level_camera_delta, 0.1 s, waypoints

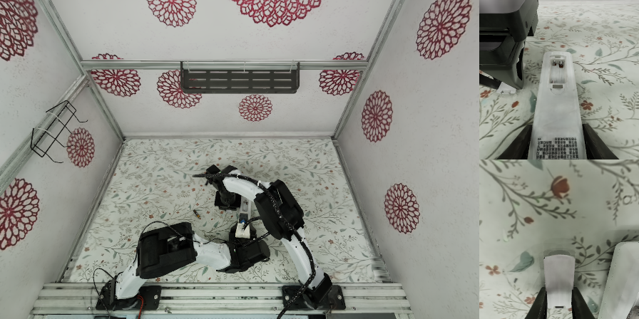R -45 873 452, 1 100 4, 100 -1 -8, 24. L 17 872 375, 8 43 90, 100 -1 -8, 49. Camera 887, 0 77 64, 100 0 0

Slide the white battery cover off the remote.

R502501503502500499499 L500500500500500500457
